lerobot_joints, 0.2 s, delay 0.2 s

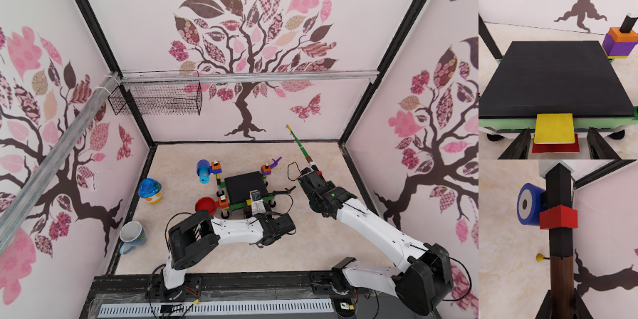R joints 29 70 53 -47 49 -10, 287 -294 196, 61 -54 -58, 14 -65 74, 20. L joints -70 110 71 -33 -63 -71, 272 -3 113, 88 19 -43, 21 -98 0, 56. Camera -125 60 888, 64 -1 -77, -3 -100 -1
{"right_j1.pos": 28.7, "right_j2.pos": 69.9, "right_j3.pos": 53.4, "right_j4.pos": -47.3, "right_j5.pos": 49.2, "right_j6.pos": -9.6, "right_grip.pos": 21, "left_j1.pos": -70.1, "left_j2.pos": 110.5, "left_j3.pos": 71.2, "left_j4.pos": -33.5, "left_j5.pos": -63.4, "left_j6.pos": -71.3, "left_grip.pos": 59}

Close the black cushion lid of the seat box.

{"right_j1.pos": 28.7, "right_j2.pos": 69.9, "right_j3.pos": 53.4, "right_j4.pos": -47.3, "right_j5.pos": 49.2, "right_j6.pos": -9.6, "right_grip.pos": 0, "left_j1.pos": -75.9, "left_j2.pos": 110.8, "left_j3.pos": 76.7, "left_j4.pos": -49.9, "left_j5.pos": -65.7, "left_j6.pos": -84.6, "left_grip.pos": 59}
